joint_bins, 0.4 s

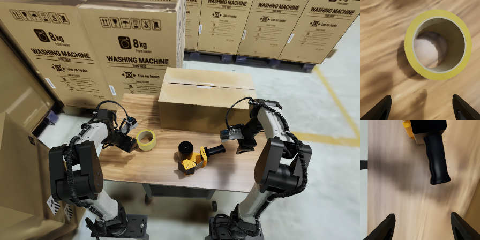R joints -11 104 87 -79 -14 -110, 312 -253 136, -5 25 -97, 99 14 -2, 71. L joints 14 96 61 -42 23 41, 339 246 78, 30 -33 -89, -52 -84 14, 80. Camera -82 6 806, 62 0 -78, 3 -100 2

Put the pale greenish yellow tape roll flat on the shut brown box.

128 128 128 128 128 128 195 159 136 95 162 190 185 255
